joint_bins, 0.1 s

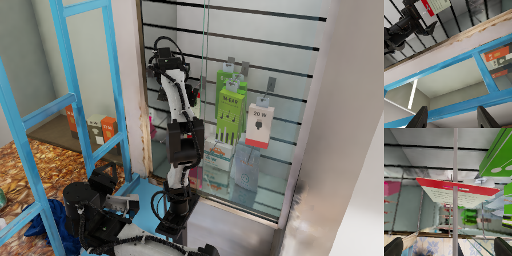R joints -53 62 87 -79 23 28, 82 -391 342, 2 -67 -74, -100 -2 0, 93. L joints 1 17 20 3 77 110, 122 9 299, 24 -97 3, 44 8 -90, 53. Camera -343 515 847, 33 -78 -53, -92 -39 0

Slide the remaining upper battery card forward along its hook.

129 128 128 128 128 128 255 128 128 128 128 128 128 146
